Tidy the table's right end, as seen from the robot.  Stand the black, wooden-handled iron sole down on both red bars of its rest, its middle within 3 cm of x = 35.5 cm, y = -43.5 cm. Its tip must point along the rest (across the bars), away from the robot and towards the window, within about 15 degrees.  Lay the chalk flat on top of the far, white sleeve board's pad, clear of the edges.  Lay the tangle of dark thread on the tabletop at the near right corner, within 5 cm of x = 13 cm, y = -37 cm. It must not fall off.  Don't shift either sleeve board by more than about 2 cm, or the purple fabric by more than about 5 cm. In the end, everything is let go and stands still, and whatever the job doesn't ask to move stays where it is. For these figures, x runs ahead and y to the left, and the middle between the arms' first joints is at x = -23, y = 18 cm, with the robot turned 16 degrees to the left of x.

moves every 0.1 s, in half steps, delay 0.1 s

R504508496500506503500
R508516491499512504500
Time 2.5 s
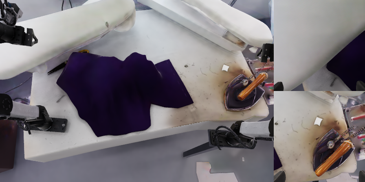C565 R637649354504589546599501489094 L386649376503588548599502490094

R514534483498524511495
R520542475499536516495
R524542471503544517493
R523538472508548518500
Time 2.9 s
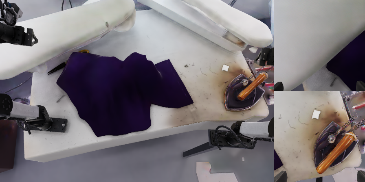C565 R640659350504592539596507473087 L386649376503588548599502490094

R522536474508548518494
R523538475506548520500
R522540479508548521494
R521538481506544520500
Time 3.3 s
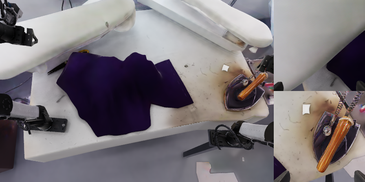C565 R644667345505593536586514450080 L386649376503588548599502490094

R511522488509534514500
R510514493510528512500
R507510493510526510500
R508512491509524511500
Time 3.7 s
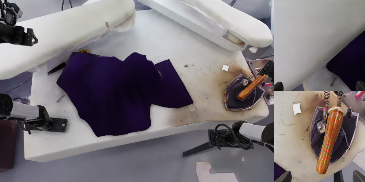C565 R646672342505594535576519438079 L386649376503588548599502490094

R505510491507520510500
R504508493507518507500
R500502497507512504500
R500500497507512504494
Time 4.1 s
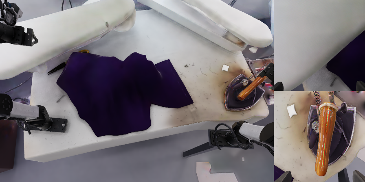C565 R647675341505594534571521433077 L386649376503588548599502490094

R503500497507512504494
R504506493507514507500
R501504493506512505500
R498498496507508504500
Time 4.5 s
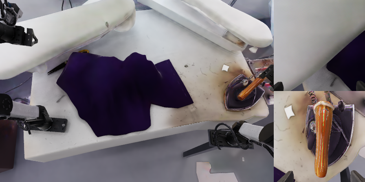C565 R648677340505594533567522429073 L386649376503588548599502490094

R497492500507506501500
R497492500507504501500
R497492500507504501500
R497492500507502501500
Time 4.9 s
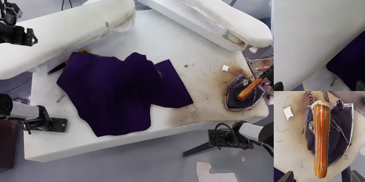C565 R648677340505594534566523428073 L386649376503588548599502490094

R497494500506502503500
R497496500
hold
hold
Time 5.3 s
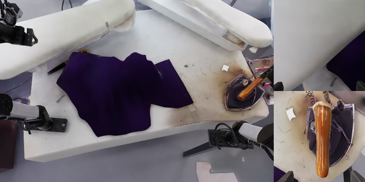C565 R648676340505593537565525428073 L386649376503588548599502490094

hold
hold
R502514504
R505528510
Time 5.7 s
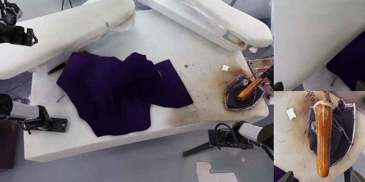C565 R648677341504593536565525428073 L386649376503588548599502490094

R506554520
R509568528
R511556529
R515558536
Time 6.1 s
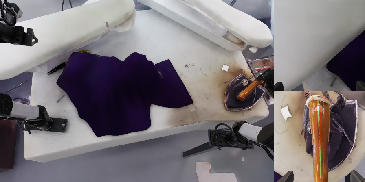C565 R648686342504593536563525427073 L386649376503588548599502490094

R514566543
R511562538
R510556534
R514544535503500494500
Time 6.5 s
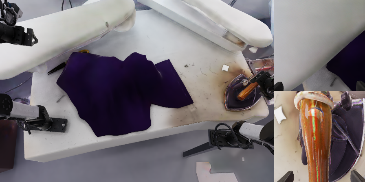C565 R649696346503593537563526427073 L386649376503588548599502490094

R511538529
R506532522
R506518517
R503512511
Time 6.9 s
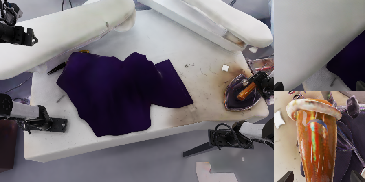C565 R650699348504592539563527428073 L386649376503588548599502490094

R502506504
R500500497494498497500
R500502497493498499460
R500502497493498499460
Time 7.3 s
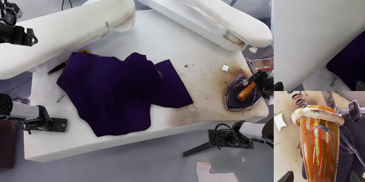C565 R650699349504592539563528428044 L386649376503588548599502490094

R500502497493498499460
R501502496491498497466
R501502496491498497466
R501502496491498497466
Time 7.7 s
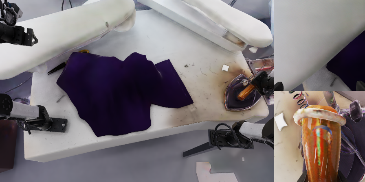C565 R650699349504592540563528428035 L386649376503588548599502490094

R501488496491498497490
R501474496491498497490
R501462496493498499490
R501448499494498497490
R504448501496498496490
R506452505497498494490
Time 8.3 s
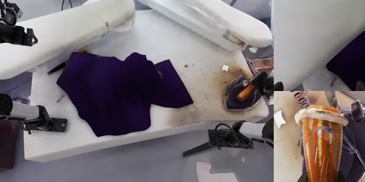C565 R649698347502593535563527427035 L386649376503588548599502490094

R510456510501498493490
R512456514503498491490
R512456514503498491490
R512456514503498491490
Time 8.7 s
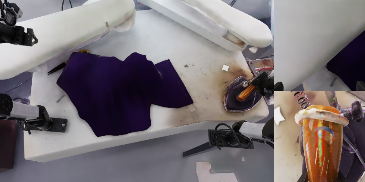C565 R649697346501594534563526427035 L386649376503588548599502490094

R512458517505498491490
R513462521510498490490
R515466525512500490490
R515468531515498492490
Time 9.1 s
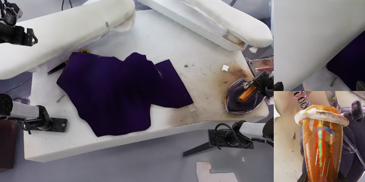C565 R648696344502596529563521425035 L386649376503588548599502490094

R514472532517498494490
R512476531517498494490
R509482525515498495490
R506490522513498495490
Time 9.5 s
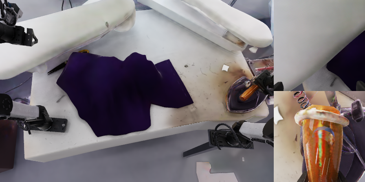C565 R650694346504595531563522426035 L386649376503588548599502490094

R505490518511498497490
R503492514510498498490
R502494513507500498490
R500494508
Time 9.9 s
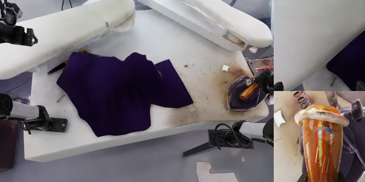C565 R650693347505594534564523427035 L386649376503588548599502490094

R499496504
hold
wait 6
R484498499501508501490
R469498498501516501490
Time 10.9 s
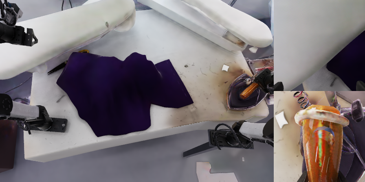C565 R649692348505593535563524427035 L386649376503588548599502490094

R456500497501532499490
R452506493499546499490
R471518487494558500490
R494524483490568499490
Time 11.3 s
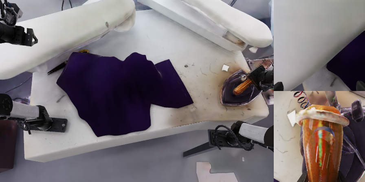C565 R639689351506592539556529422035 L386649376503588548599502490094

R518526484488574495490
R532526483487576491490
R541524486485576489490
R542524490485574489490
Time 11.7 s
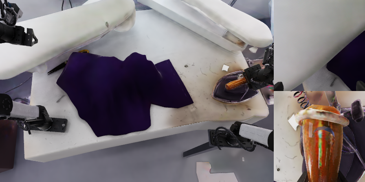C565 R637690352514593535526530408035 L386649376503588548599502490094

R545522496484572488490
R548512498485572486490
R552500502488572483490
R557496501488572481490
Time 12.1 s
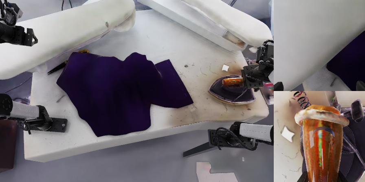C565 R638692355519594527497528404035 L386649376503588548599502490094

R558498497487572479490
R559502489481570479490
R557508482478570480490
R556510475475570480490
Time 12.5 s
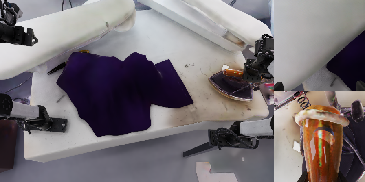C565 R641691360524594523472529409035 L386649376503588548599502490094

R553514467474560478490
R550514461474552478490
R545510455472536477490
R544508450471524476490
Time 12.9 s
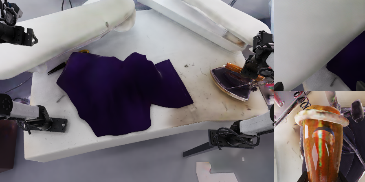C565 R643693363526595518451529417035 L386649376503588548599502490094

R542512449469516474490
R541516448469512474490
R542526449469510474490
R541534448468508476490
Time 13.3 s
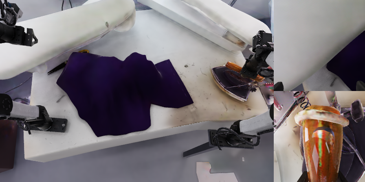C565 R643693363526595517448529419035 L386649376503588548599502490094

R541536448468508476490
R541542448467508474490
R541548448468508476490
R541552448468508476490
R541550445467508474490
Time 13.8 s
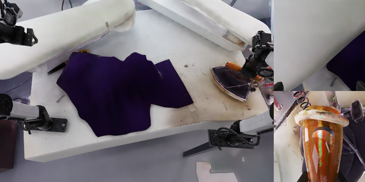C565 R643695364526595517448529419035 L386649376503588548599502490094

R539550443467508474490
R539548443469508474490
R539546443468508476490
R539546443468508476490
